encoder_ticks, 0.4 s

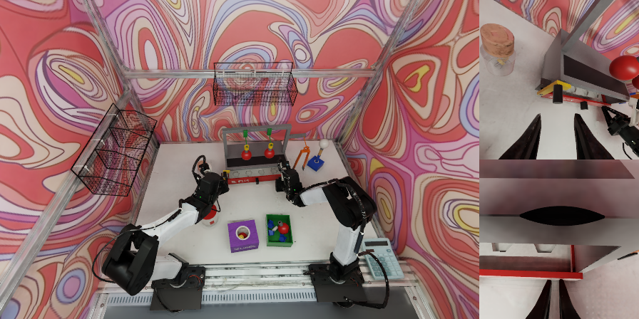R joints 24 110 46 27 14 12, 438 -155 35, 80 10 -58, 11 -99 -2, 8. L joints -30 75 38 7 -13 -43, 355 145 157, 83 -23 -50, 7 -86 51, 40. Camera -140 69 891, 64 -1 -77, -2 -100 -1
2320,3299,2571,2359,2202,2181,8,1708,2903,2481,2126,1905,1559,40

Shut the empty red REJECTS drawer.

2317,3309,2567,2401,2219,2159,8,1708,2903,2481,2126,1906,1559,42
